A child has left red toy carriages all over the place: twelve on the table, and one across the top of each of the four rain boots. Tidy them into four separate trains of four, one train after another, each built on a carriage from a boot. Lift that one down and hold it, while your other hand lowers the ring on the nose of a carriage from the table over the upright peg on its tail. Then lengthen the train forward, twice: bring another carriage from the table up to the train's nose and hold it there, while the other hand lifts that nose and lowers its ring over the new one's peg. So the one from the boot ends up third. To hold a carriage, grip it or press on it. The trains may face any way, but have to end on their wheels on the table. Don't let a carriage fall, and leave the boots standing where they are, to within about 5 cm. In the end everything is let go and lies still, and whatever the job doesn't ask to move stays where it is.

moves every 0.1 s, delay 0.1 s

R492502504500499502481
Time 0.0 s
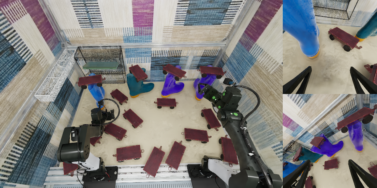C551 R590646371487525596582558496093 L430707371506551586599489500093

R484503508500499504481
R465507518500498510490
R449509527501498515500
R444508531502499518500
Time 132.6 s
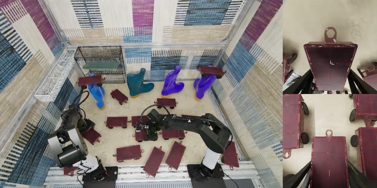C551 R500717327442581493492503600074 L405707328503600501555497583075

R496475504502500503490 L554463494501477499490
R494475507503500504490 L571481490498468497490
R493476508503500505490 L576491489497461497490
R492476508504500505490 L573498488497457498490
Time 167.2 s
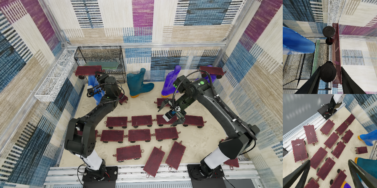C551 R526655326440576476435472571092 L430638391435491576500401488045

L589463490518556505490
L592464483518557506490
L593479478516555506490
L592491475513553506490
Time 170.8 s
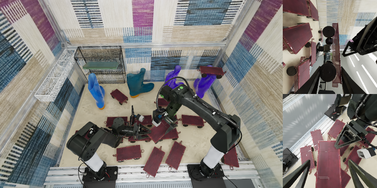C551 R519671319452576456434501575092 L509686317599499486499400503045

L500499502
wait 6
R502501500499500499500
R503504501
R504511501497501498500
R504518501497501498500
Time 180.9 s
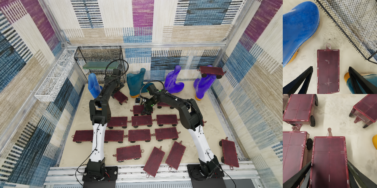C551 R494717377435575494493502600074 L441703415483589541568480571086

L501516500
L501520498
L501521499
L501522500
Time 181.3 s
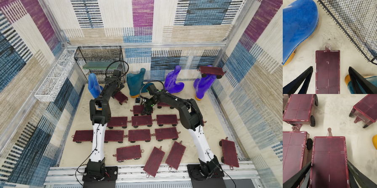C551 R494717377435575494493502600074 L441705416483589542568480571086

L502522500
L502522501
L502524500
L502522500
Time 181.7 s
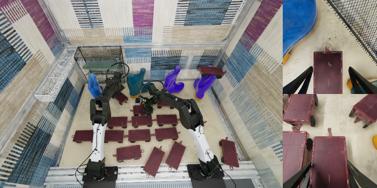C551 R494717377435575494493502600074 L442710416483589542568479571086

L502522498
L502520497
L502519496
L502517496
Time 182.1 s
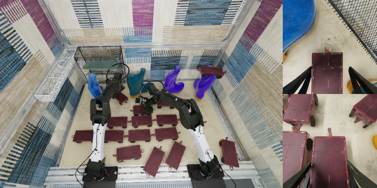C551 R494717377435575494493502600074 L442712417483588544568478570086

L502517495497499500500
L502518495497499500500
L502516495497499500500
L502512497498500500481
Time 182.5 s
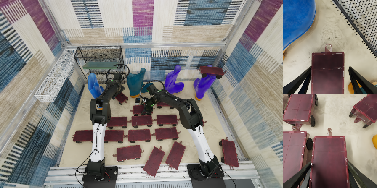C551 R494717377435575494493502600074 L442714417483589543568479571086

L501505498499500500481
L501500499500500500489
L500500499500499500491
L500500500500499500491
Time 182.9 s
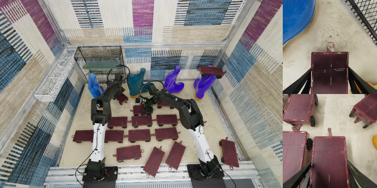C551 R494717377435575494493502600074 L442716416483589542568480571077

L500500499500500500491
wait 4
L500495499500500500504
L500490499
L500475500
L500460500500500500490
L501427498504502500504
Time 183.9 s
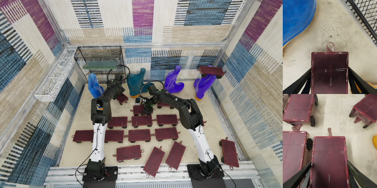C551 R494717377435575494493502600074 L442714416482589541568481571076

L501403495507504499500
L503403484506514500500
L504402476506523501500
L508421468502537502500
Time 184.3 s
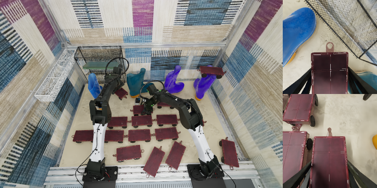C551 R494717377435575494493502600074 L443699417484588545569478569075

L511440466498546502500
L513448466496553503500
L512448465496556503500
L512427460503556503500
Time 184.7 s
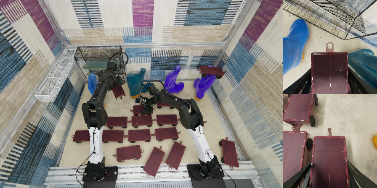C551 R494717377435575494493502600074 L447681408502589545592480535075

L513407456511555502500
L514439456509555501500
L514470457506555501500
L513511458501558501500
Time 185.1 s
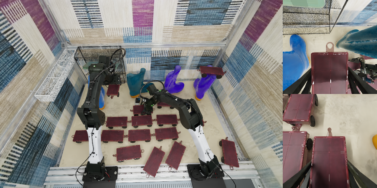C551 R494717377435575494493502600074 L449665400522588542597482486075

L514535464499560500500
L514540466501563498500
L515533468505564496500
L515533468505564495500
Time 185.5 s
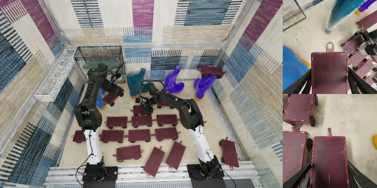C551 R494717377435575494493502600074 L452679389537591517577481439075

L514540466503564495500
L513542467502559495500
L514542467501554495500
L516536475501539494500
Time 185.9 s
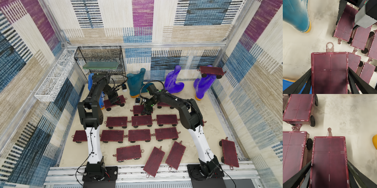C551 R494717377435575494493502600074 L455695382540591494531480407075

L519533483502527494500
L517526491502516494500
L514521498503509495500
L510512502503505495500
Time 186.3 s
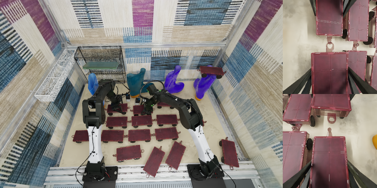C551 R494717377435575494493502600074 L459708376539590482506478403075

L508505502503503495500
L506499501502502495500
L505495499501502495500
L505493498500502496500
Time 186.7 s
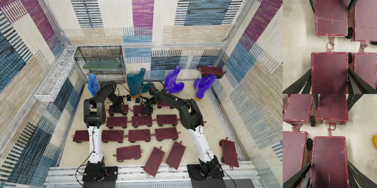C551 R494717377435575494493502600074 L460712377539591484504481402075

L505493497499502496500
L505493496499502496500
L504493497499501496500
L504493497499501496500
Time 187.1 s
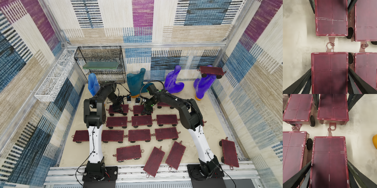C551 R494717377435575494493502600074 L461712378539591484503482402075

L504493497499500497500
L502494498
L501495500
L500496501
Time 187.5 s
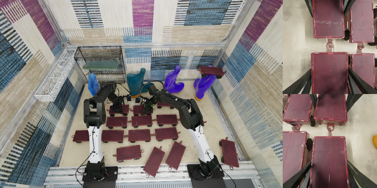C551 R494717377435575494493502600074 L462712376542589482501480402075

L500497502
L499497502
L499498501
L499498501
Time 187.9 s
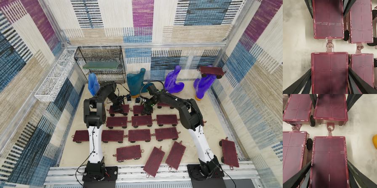C551 R494717377435575494493502600074 L462711376542589482501480402075

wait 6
L499499500
L498500499500500501500
L498501499
L498502499499501502500
L498503498
L498504498
L497506498498500502500
L497507498
L497509497497500502500
L497510497497500502500
L497512497496500502500
L498514496496500502500
L498515496495501502500
L498517496495501502500
L497518495495500502500
L497517496495500502500
L497517496495500502500
L498517496495500502500
L498516496495500502500
L497516496495500502500
L497516496495500502500
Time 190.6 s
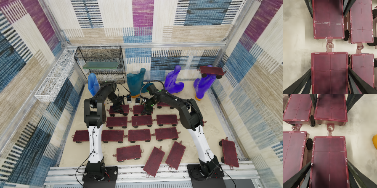C551 R494717377435575494493502600074 L462712376542589482501479402075

L497514496496500502500
L498508498
L498506499
L499506499
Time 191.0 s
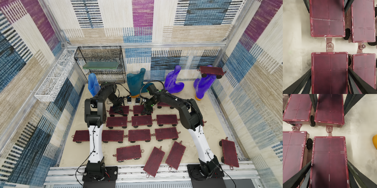C551 R494717377435575494493502600074 L461714376541589479501476403075

L500506499
L500505499
L501504499
L500500500500500500500
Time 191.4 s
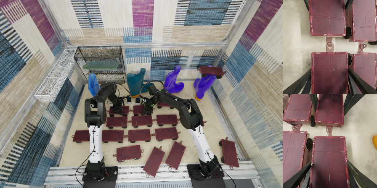C551 R494717377435575494493502600074 L461715376540589479502476403075

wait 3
R500500500500500500514 L500500500500500500514
R500500500500500500513 L500500500500500500512
R499500499500500500509 L500499500500500500507
R497494500 L500494501
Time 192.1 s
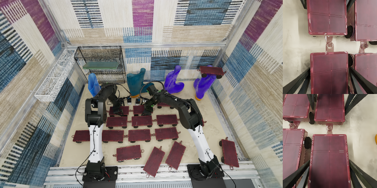C551 R495719377436577493493502600086 L461716375540589477502474403087

R497491500501500503500 L500492502
R497491501501500503500 L500492502
R497488501501500503500 L500492502
R496483502502500504500 L500491502
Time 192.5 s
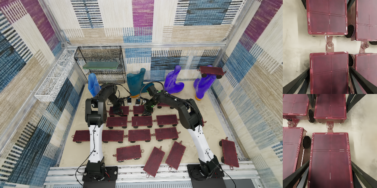C551 R495720377437577493493503600086 L461717375540589477502474403087

R496472502502500504500 L500484503
R496462502503500504500 L500476504
R497440503504500505500 L500465504
R497418506507501507500 L500459500
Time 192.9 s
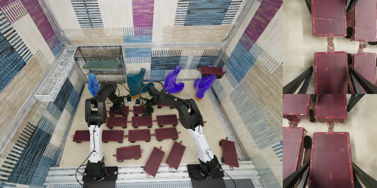C551 R495719376438578492493504600086 L461713377540589479502476403087

R503396513512502510500 L500464496
R510387518515503512500 L500473492497500500500
R520389521517504513500 L500485490496500500500
R527396522518505513500 L500492492497500500500
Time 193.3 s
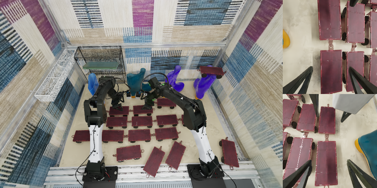C551 R496696381433574501495494600086 L461702378540589481502478402087

R530403517518504512500 L503483494502500500500
R530403513519503511500 L505471496507500500500
R530400508521503511500 L523468490511499499500
R532397503522503511500 L540471484514499498500
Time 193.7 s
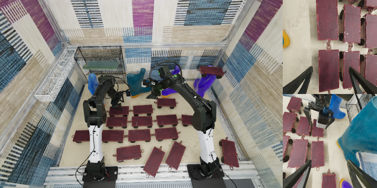C551 R506672388427566517502478598086 L461698377540590482502479402087

R535396497523503511500 L560500480510498498500
R536396494524503511500 L571527486507497499500
R537401488524503510500 L574532507507495498500
R537404485523503509500 L572523527510493498500
